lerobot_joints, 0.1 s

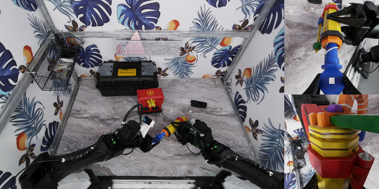R joints 34 58 21 10 -5 93, 264 -106 150, 69 57 -45, -41 -21 -89, 41. L joints -50 68 35 -1 19 -26, 184 -2 160, 25 -80 -54, -64 -56 52, 35. Camera -122 54 900, 63 1 -78, 1 -100 0
{"right_j1.pos": 34.1, "right_j2.pos": 57.9, "right_j3.pos": 21.2, "right_j4.pos": 10.4, "right_j5.pos": -5.0, "right_j6.pos": 93.4, "right_grip.pos": 44, "left_j1.pos": -50.5, "left_j2.pos": 68.3, "left_j3.pos": 34.9, "left_j4.pos": -1.5, "left_j5.pos": 18.7, "left_j6.pos": -26.1, "left_grip.pos": 38}

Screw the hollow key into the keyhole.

{"right_j1.pos": 34.0, "right_j2.pos": 57.9, "right_j3.pos": 21.5, "right_j4.pos": 10.4, "right_j5.pos": -5.0, "right_j6.pos": 93.1, "right_grip.pos": 0, "left_j1.pos": -50.4, "left_j2.pos": 70.3, "left_j3.pos": 35.9, "left_j4.pos": -0.1, "left_j5.pos": 18.8, "left_j6.pos": -25.8, "left_grip.pos": 0}
